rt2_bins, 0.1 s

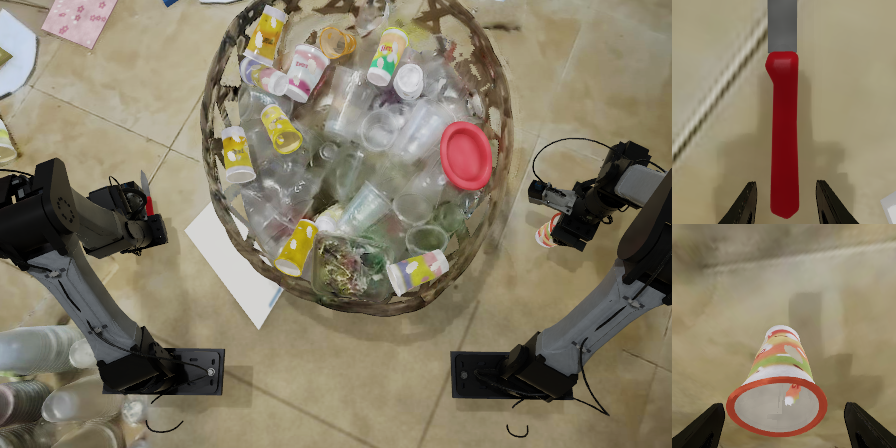R 305 -487 105, -4 -4 -100, 86 -51 -1, 87. L 299 433 16, 28 7 -96, 27 -96 1, 44. Camera 47 -2 1085, 25 1 -97, 1 -100 -1

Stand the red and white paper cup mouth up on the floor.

0 129 127 132 128 127 128 12 128 128 132 128 128 128 131
